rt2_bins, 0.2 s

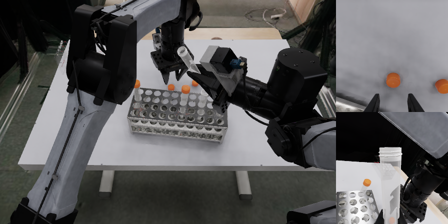R 295 -40 206, 58 81 -9, 76 -51 40, 14. L 434 4 43, -2 0 -100, 38 -92 -1, 36. Camera -56 14 549, 59 0 -81, 0 -100 0

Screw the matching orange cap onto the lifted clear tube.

0 128 128 128 128 128 128 235 129 127 120 128 126 128 157
